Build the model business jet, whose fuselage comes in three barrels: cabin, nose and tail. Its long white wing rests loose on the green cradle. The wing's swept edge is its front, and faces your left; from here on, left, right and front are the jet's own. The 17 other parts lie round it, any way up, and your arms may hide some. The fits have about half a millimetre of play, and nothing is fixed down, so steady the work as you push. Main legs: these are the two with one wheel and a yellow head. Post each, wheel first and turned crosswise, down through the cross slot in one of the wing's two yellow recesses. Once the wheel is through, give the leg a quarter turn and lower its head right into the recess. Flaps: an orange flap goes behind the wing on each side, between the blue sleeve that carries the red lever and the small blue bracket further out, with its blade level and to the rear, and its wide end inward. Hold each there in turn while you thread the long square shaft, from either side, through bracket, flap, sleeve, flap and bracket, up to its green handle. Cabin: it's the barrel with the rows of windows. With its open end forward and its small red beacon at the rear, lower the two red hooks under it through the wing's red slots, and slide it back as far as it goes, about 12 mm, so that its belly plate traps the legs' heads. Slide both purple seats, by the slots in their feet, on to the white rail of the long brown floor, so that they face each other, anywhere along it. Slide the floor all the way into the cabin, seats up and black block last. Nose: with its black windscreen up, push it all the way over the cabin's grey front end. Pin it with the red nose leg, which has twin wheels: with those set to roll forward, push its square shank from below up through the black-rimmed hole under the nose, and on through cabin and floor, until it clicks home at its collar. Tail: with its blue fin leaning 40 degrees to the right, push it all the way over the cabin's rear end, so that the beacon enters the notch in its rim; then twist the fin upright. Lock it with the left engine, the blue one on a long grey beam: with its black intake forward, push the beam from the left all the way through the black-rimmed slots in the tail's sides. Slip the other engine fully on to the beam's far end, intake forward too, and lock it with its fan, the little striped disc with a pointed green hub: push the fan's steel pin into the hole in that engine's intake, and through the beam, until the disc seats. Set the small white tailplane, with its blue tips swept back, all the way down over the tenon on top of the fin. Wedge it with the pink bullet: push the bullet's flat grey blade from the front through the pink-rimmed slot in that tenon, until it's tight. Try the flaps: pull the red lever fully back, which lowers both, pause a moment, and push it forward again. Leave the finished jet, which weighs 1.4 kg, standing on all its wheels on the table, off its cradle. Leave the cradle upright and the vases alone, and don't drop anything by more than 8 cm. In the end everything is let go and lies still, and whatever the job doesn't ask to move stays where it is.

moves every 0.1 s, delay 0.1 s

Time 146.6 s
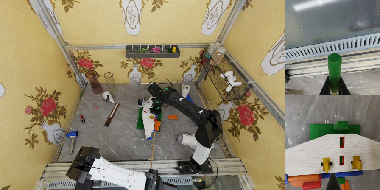C550 R517674353475596515517489598000 L512690258503599514402501518013

R503529508501502493500
R503529509501502493500
R504527508501502494500
R506526506501503494500
R507524505501503495500
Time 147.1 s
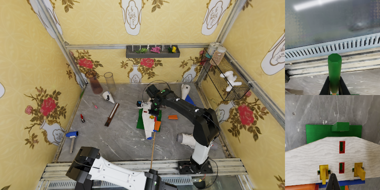C550 R516679355476596515516488598000 L512690258503599514402501518013

R506523505501503495500
R506523505500502495500
R506523504500502495500
R508524502499502494500
R509526500498502493500
